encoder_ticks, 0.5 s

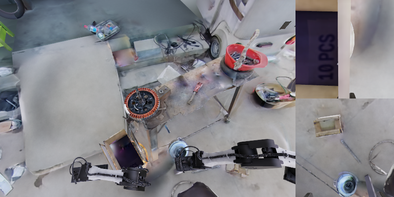R joints -103 114 101 -62 0 20, -102 -742 692, -6 -25 -97, -84 54 -9, 65. L joints -102 166 39 46 -15 -40, -4 88 281, 22 -21 -95, -87 -49 -9, 6. Camera -96 -50 1529, 52 -3 -86, -9 -100 -2
875,3349,3202,1342,2049,2277,65,883,3937,2497,2573,1878,1594,6

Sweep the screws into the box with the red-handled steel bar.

875,3349,3202,1342,2049,2277,66,903,3995,2539,2642,1910,1611,0
